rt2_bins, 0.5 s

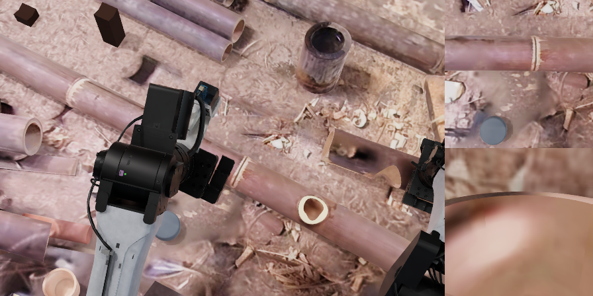R 545 -172 33, 26 4 -97, -96 -9 -26, 95. L 270 208 340, 45 0 -89, 0 -100 1, 95. Camera 35 37 1099, 33 17 -93, 45 -89 0

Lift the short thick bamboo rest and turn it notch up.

0 128 128 128 128 128 128 0 128 128 128 128 128 128 0
